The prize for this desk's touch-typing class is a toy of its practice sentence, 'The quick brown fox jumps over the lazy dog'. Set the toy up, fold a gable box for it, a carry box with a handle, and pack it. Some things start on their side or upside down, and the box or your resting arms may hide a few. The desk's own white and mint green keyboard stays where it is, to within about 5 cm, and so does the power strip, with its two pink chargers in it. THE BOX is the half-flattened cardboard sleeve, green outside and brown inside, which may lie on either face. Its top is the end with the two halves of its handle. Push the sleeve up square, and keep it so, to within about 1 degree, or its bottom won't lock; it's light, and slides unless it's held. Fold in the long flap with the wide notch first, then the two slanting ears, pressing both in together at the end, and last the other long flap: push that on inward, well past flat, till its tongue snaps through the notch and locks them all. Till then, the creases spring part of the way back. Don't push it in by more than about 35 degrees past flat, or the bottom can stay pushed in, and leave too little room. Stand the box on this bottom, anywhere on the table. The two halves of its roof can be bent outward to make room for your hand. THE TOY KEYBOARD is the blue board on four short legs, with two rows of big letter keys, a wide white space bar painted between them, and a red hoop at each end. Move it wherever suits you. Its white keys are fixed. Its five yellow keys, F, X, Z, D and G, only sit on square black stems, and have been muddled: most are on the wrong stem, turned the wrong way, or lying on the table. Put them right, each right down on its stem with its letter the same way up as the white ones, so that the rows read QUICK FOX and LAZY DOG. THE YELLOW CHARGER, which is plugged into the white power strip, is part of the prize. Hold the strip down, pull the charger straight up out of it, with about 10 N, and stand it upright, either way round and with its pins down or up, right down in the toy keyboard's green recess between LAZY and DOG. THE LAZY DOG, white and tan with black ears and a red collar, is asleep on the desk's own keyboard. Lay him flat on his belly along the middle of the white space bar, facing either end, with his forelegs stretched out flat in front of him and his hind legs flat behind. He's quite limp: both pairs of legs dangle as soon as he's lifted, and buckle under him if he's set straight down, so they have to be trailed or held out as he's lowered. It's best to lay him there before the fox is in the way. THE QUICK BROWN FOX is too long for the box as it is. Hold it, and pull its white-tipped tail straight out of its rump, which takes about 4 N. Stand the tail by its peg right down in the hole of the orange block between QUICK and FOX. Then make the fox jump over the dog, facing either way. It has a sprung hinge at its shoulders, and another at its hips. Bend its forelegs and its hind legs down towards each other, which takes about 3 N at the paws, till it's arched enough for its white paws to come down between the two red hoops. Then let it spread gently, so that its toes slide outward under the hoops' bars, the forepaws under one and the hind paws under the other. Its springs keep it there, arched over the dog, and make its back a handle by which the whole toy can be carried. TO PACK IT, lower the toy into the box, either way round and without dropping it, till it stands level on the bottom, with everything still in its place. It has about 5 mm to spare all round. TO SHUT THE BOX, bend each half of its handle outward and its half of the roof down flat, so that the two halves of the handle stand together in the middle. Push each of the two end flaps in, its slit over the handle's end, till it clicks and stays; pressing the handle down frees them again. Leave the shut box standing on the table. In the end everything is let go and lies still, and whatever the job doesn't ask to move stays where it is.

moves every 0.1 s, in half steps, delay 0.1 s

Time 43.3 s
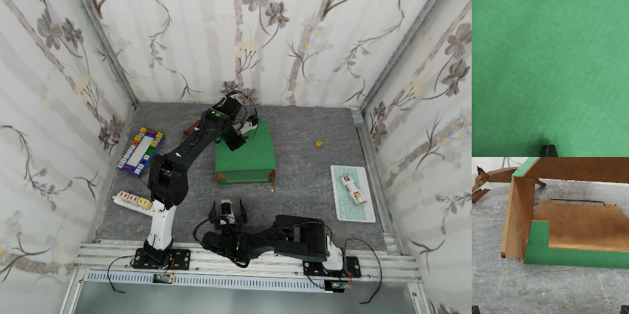C560 R495727333496519598600495505094 L506711386535591520550500413000

R483500570 L467598447462502527500
R495508556 L467598447462502527500
R517508536500492502500 L467598447462502527500
R532510520500492502500 L467598447462502527500
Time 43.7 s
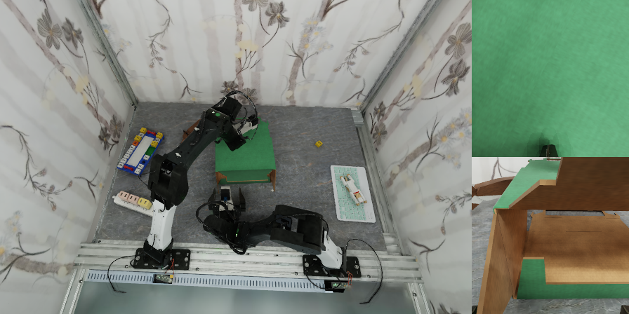C560 R495726343499518598600497501094 L506711386535591520550500413000

R542508519500494500500 L467598447462502527500
R540494525500494504500 L467598447462502527500
R535478541500494508500 L467598447462502527500
R531468550502496512500 L467598447462502527500
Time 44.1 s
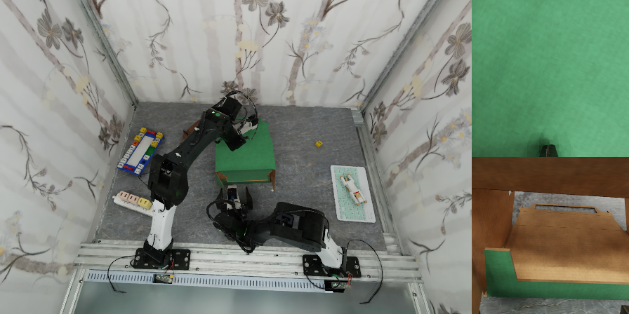C560 R502729346499519598600492503094 L506711386535591520550500413000

R515464556502494514500 L467598447462502527500
R503460560504494516500 L467598447462502527500
R495458546504494518500 L467598447462502527500
R488458530506494520500 L467598445462502525500
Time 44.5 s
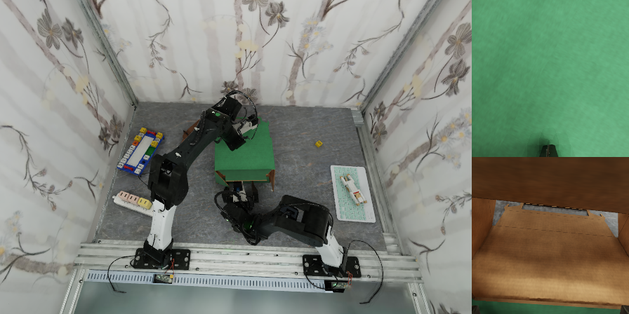C560 R508730353500521598599488502094 L505711386535591520550500413000

R494464492506494522500 L469598444462502525500
R503472464504494522500 L469600444462502525500
R517480442504494522500 L469600444462502525500
R525490430502496518500 L469598444462502525500
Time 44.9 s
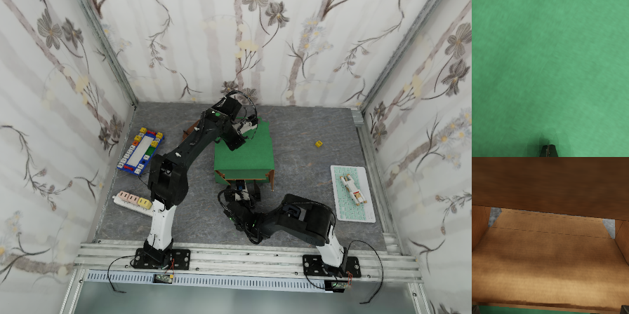C560 R509729352499520598599490503094 L505711386535592520550500413000

R543496435502498516500 L469598444462502525500
R561496447502502514500 L469600446462502525500
R553490467502504514500 L469598444462502525500
R556486475502504516500 L469598444462502525500
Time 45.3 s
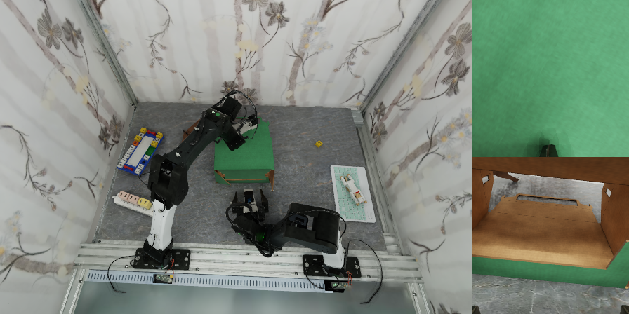C560 R517730341497521598599491505094 L505711386535592520550500413000

R562486477502502516500 L469598444462502527500
R564490479502500512500 L469598446462502525500
R566486491502500512500 L469600444462502525500
R564482503502498514500 L469598444462502525500
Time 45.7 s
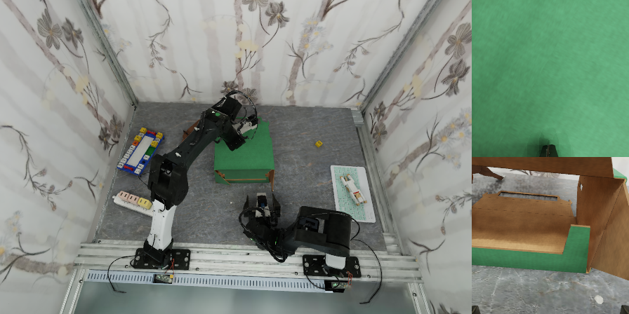C560 R528730338498520598600492504094 L505711386535592520550500413000

R542476527502498514500 L469598444462502525500
R517474554502496512500 L469600444462502525500
R477476556502492512500 L469598444462502525500
R453478547502490508500 L469600444462502527500
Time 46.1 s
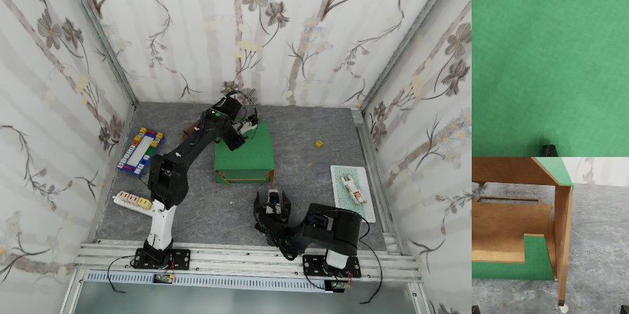C560 R537728342501520598600495500094 L505711386535592520550500413000

R432486527504488506500 L469600444462502527500
R430496515502490504500 L469598444462502525500
R436502513500492502500 L469598444462502525500
R440500519500494502500 L469598444462502525500
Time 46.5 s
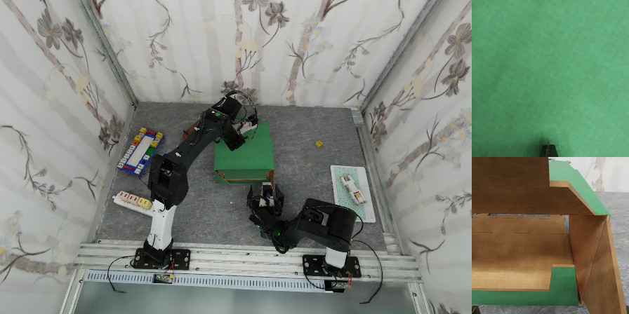C560 R529726347499517598600498501094 L505711386535592520550500413000

R448498529 L469598444462502525500
R455500537498494498500 L469598444462502525500
R465498545498494496500 L469598444462502525500
R471498552498494498500 L469598444462502525500
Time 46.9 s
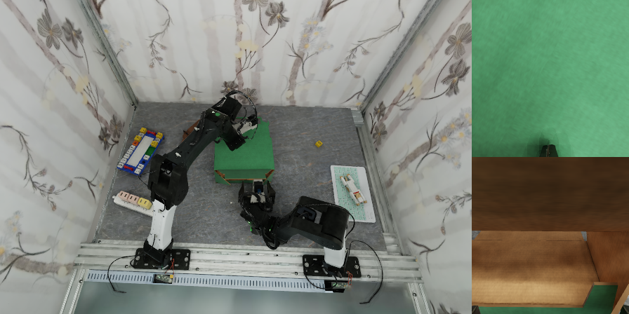C560 R521724351499516599600499501094 L505711386535592520550500413000

R479500540498492498500 L469598444462502525500
R482502526498492500500 L469600444462502527500
R474500502494490500500 L469600444462502527500
R464496487492492500500 L469600444462502525500
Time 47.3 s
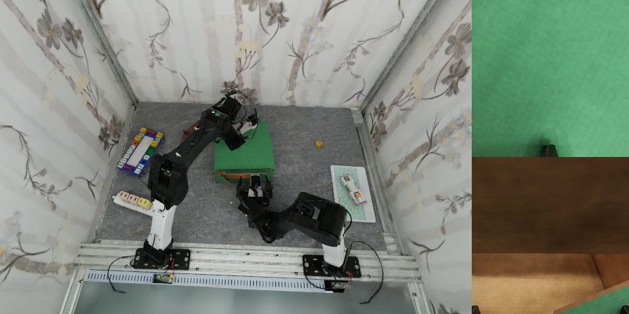C560 R520724355500517599600497501094 L505711386535591520550500413000

R456492475490492502500 L469598444462502525500
R453484465490492504500 L469598444462502525500
R466480487492496506500 L469598444462502525500
R480484512494500506500 L469598444462502525500
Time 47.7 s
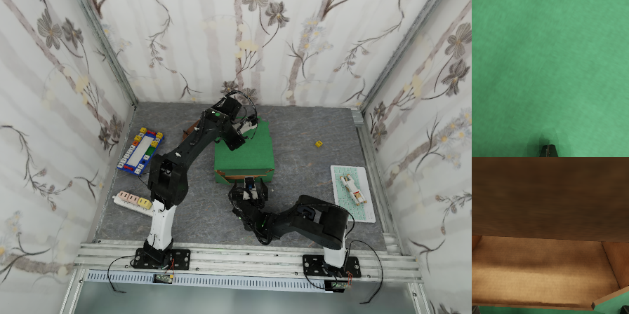C560 R514724351497521598600495504094 L505711386535591520550500413000

R489488534 L469598444462502525500
R491486546 L469600444462502525500
R491488538500498506500 L469600444462502527500
R490496524500496504500 L469600444462502527500
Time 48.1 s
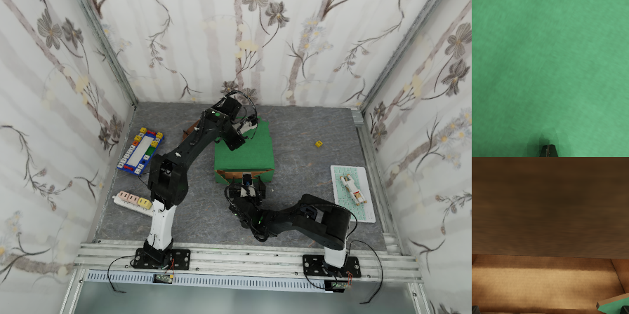C560 R513722354499522597600496502094 L505711386535591520550500413000

R490504490498494504500 L469598444462502525500
R491506466498494504500 L469598444462502525500
R493510444498494504500 L469598444462504525500
R499510428 L469598444462504525500
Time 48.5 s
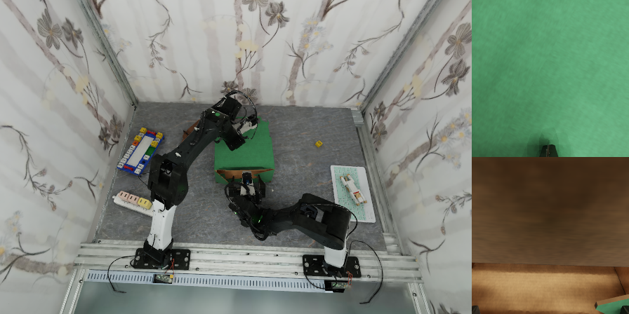C560 R513722353498523597600496503094 L505711386535591520550500413000

R505498428494500504500 L469598444462502525500
R509488438492504506500 L469600444462502525500
R513486448490504506500 L469598444462502527500
R514494468492504504500 L469600444462502527500
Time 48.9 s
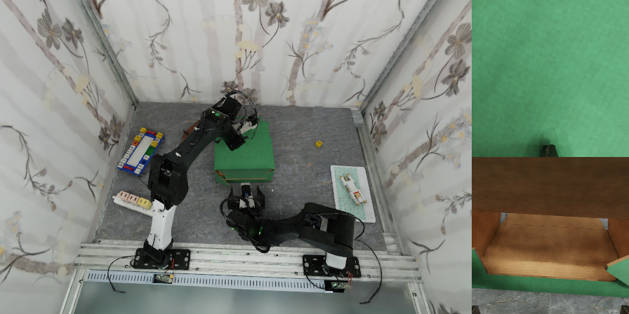C560 R511722342495525597600496506094 L505711386535591520550500413000

R512498474492504502500 L469598444462502525500
R508496476492504502500 L469598444462502525500
R502490476494502504500 L469598444462502525500
R500484476494502506500 L469600444462502525500
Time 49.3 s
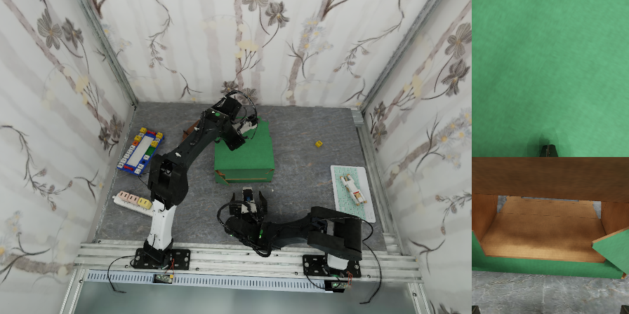C560 R513723337496529596600495505094 L505711386535591520550500413000

R502486480496502506500 L469600444462502525500
R502488482496504504500 L469598444462502525500
R502488482496502504500 L469600444462502527500
R502486482496502504500 L469600444462502527500
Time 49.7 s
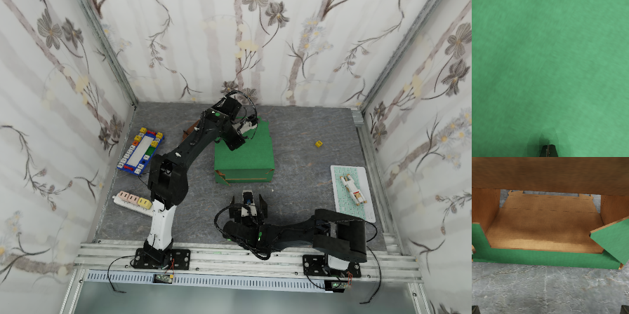C560 R513723334497532595600496505094 L505711386535591520550500413000

R504486488498502506500 L469598444462502525500
R502486494498502506500 L469598444462504525500
R500486500500502506500 L469598444462502525500
R498486500 L469598444462502525500
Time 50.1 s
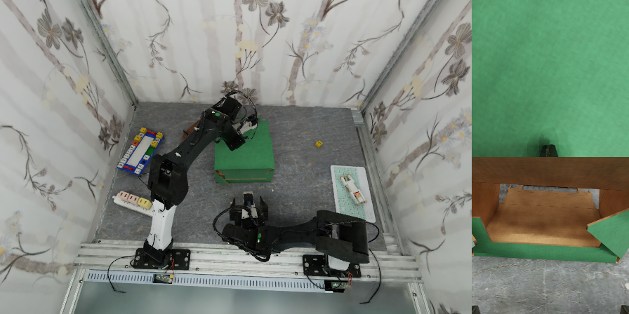C560 R514723332497533594600495505094 L505711386535591520550500413000

R496484500500502506500 L469598444462502525500
R496484500500502506500 L469598444462502525500
R496484500500502506500 L469598444462502525500
R496486500502502506500 L469598444462502527500
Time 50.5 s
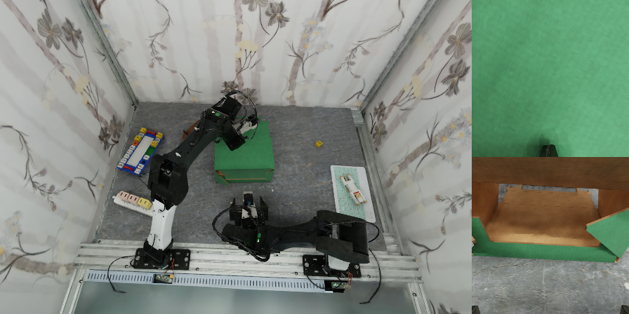C560 R514723332497533594600495504094 L505711386535591520550500413000

R498486500 L469600444462502527500
R498486500 L469600444462502525500
R496488500 L469598444462502525500
R496488500 L469598444462502525500
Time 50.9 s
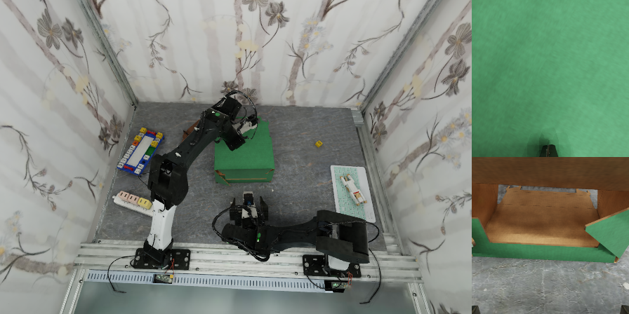C560 R514722332498533594600495504094 L505711386535591520550500413000

R496488500 L469598444462502525500
R496488500 L469598444462502525500
R496488500 L469598444462502525500
R496488500 L469600444462502525500
R496490500 L469598444462502525500
R498490500 L469598444462502527500
R498494500 L469600444462502527500
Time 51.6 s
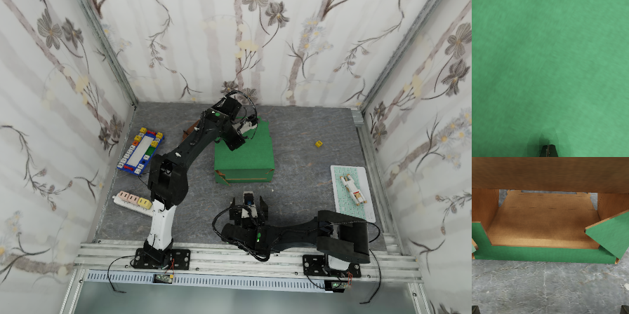C560 R514721332498533595600497504094 L505711386535591520550500413000

L469598444462502525500
L469598444462502525500
L469598444462504525500
L469598444462502525500
R478504516506500500500 L469598444462502525500
R457508533514502500500 L469598444462502525500
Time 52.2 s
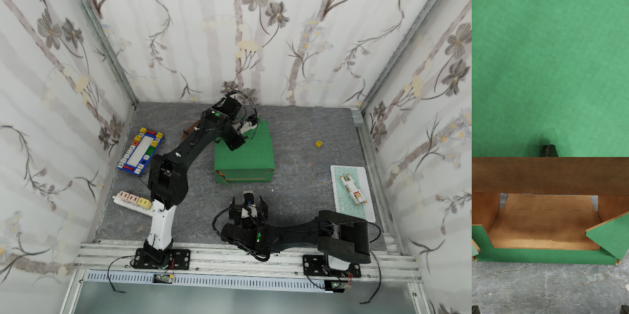C560 R513721332497532595600498503094 L505711386535591520550500413000

R449512551518504500500 L469598444462502527500
R453520563518504498500 L469598444462502527500
R477512572512504498500 L469598444462502525500
R489500572508502500500 L469598444462502525500
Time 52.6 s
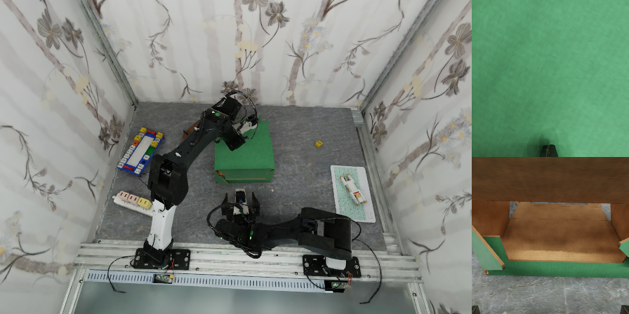C560 R506723338498525597600498502094 L505711386535591520550500413000

R505498560 L469598444462502525500
R515504546 L469600444462502525500
R523516534498494498500 L469598444462502525500
R534522527498492496500 L469598444462502525500
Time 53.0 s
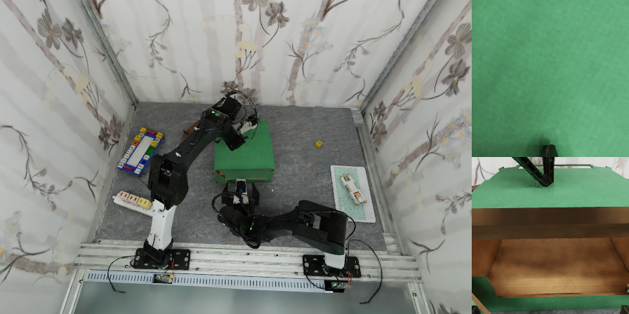C560 R507720347501522598600500499094 L505711386535591520550500413000

R525516536498494496500 L469598444462502525500
R511508546498494498500 L469598444462502527500
R497500556498494500500 L469598444462502527500
R497504566496494498500 L469598444462502525500
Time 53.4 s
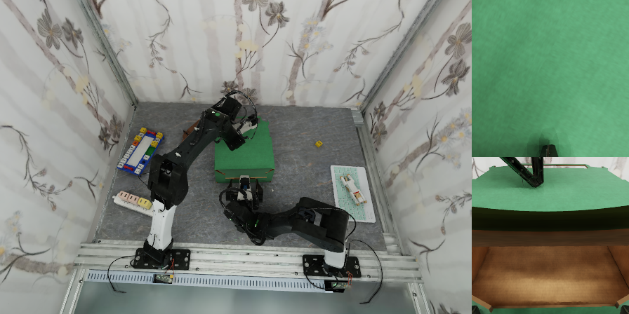C560 R510721351501521598600499499094 L505711386535591520550500413000

R501514554494494496500 L469598444462502525500
R503528534494492492500 L469598444462504525500
R506544494492492488500 L469600444462502525500
R505548466492494488500 L469598444462502525500
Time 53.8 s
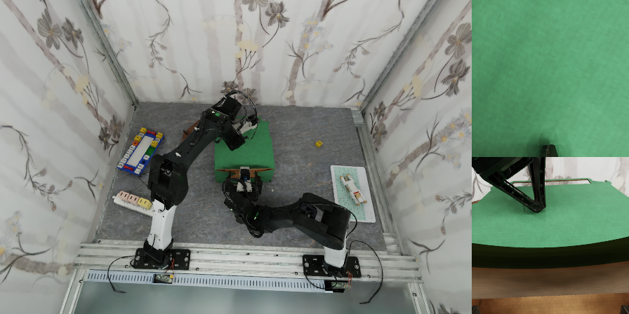C560 R510716357500519598600503499094 L505711386535591520550500413000

R507552444490494488500 L469598444462502525500
R511550428490496488500 L469598444462502527500
R513534426488496490500 L469598444462502527500
R515516436488500496500 L469598444462502525500
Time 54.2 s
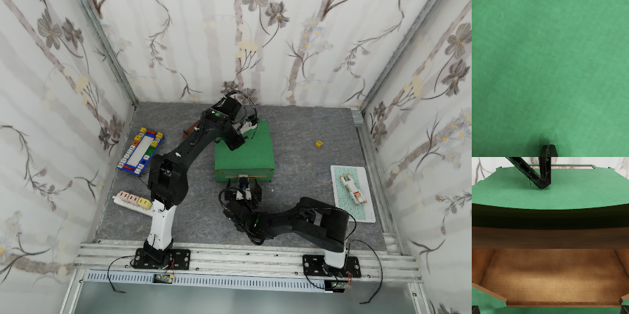C560 R509721349498522597600499502094 L505711386535591520550500413000

R519506446488502498500 L469598444462504525500
R519512466490504496500 L469598444462502525500
R518516474490504494500 L469598444462502525500
R514514476492504496500 L469598444462502525500
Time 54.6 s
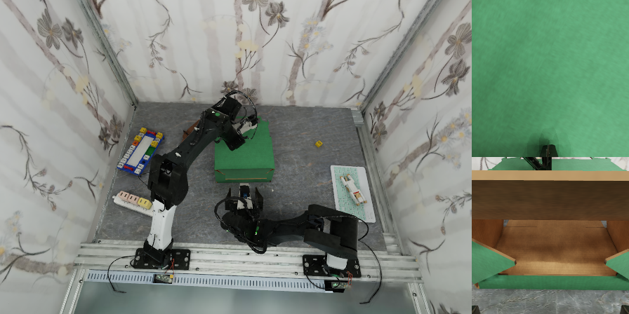C560 R510720340498526596600499503094 L505711386535591520550500413000

R510508476492502498500 L469598444462502525500
R506502476494500498500 L469598444462502527500
R508502480494502498500 L469600444462502527500
R508502482494502498500 L469598444462502525500
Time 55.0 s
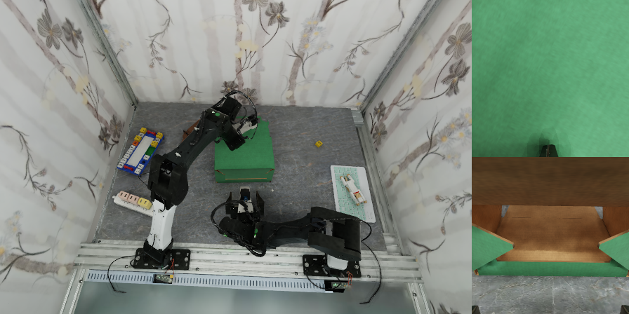C560 R510721337498529596600498502094 L505711386535591520550500413000

R508502482494502498500 L469598442462504525500
R508502482494502498500 L469598444462504525500
R508504488 L469598444462502525500
R506504494 L469598444462502525500
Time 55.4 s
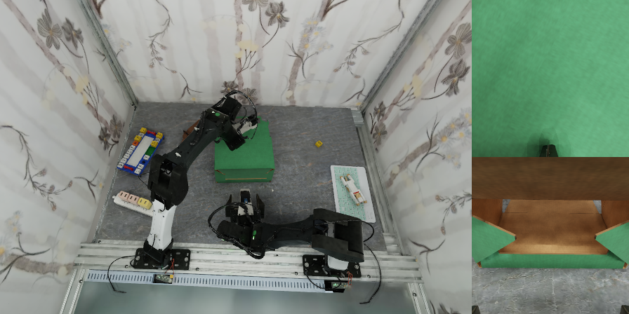C560 R510721334499532595600499502094 L505711386535591520550500413000

R508504498 L469600444462502527500
R506502500 L469600444462502527500
L469598444462502525500
L469598444462502525500
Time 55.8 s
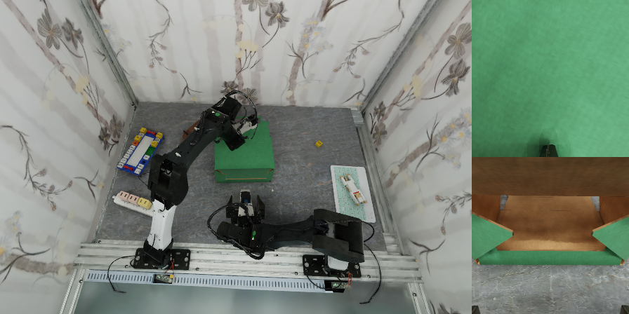C560 R511721333500533595600498501094 L505711386535591520550500413000

L469598444462502525500
L469598444462504525500
R502472500496500500500 L469600444462502525500
R502442500490500500500 L469598444462502525500
R500422500488498500500 L469598444462502527500
R502416498484498498500 L469600444462502527500
